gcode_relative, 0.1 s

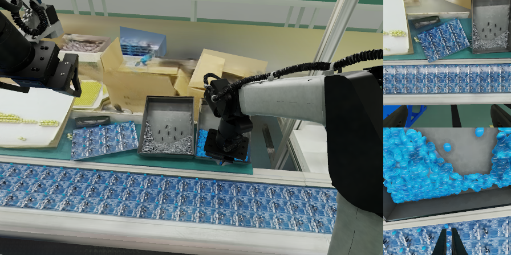R 350 -68 53, 19 3 -98, -18 -98 -6, 6. L 271 273 301, 46 0 -89, -1 -100 0, 94. Camera -65 0 527, 75 3 -66, 7 -100 4

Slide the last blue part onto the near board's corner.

T1 G91 G1 X-13.3 Y1.5 Z-3.5 A-0.4 B-0.2 C1.0 S1.5
